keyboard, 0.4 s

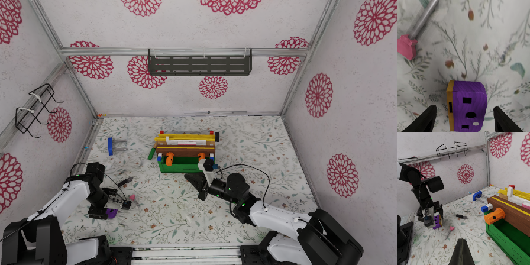R -44 660 340, -91 3 41, 40 21 89, 0. L -382 839 287, -1 100 1, -11 1 -99, 72. Camera 881, -1 77 64, 100 1 0

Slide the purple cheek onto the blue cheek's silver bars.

L> f10 s1
